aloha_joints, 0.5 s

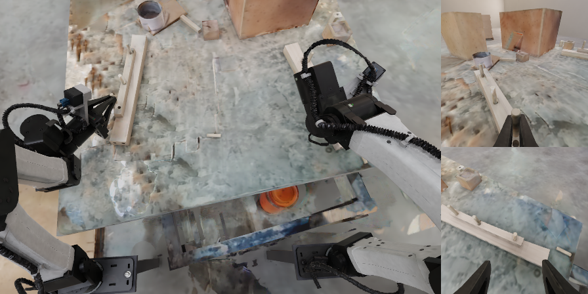R joints 20 83 61 -43 50 58, 342 -313 177, 52 -62 -59, -77 -64 0, 56. L joints 11 113 31 75 47 5, 421 258 102, 80 -59 -8, -59 -81 -1, 8. Camera 42 14 708, 36 -5 -93, -6 -100 4
[0.197, 1.971, 0.545, 1.311, 0.825, 0.093, 0.09, 0.348, 1.455, 1.073, -0.750, 0.864, 1.015, 0.59]

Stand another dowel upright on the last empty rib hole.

[0.200, 2.073, 0.548, 1.408, 0.830, 0.098, 0.04, 0.348, 1.455, 1.073, -0.750, 0.864, 1.015, 0.60]
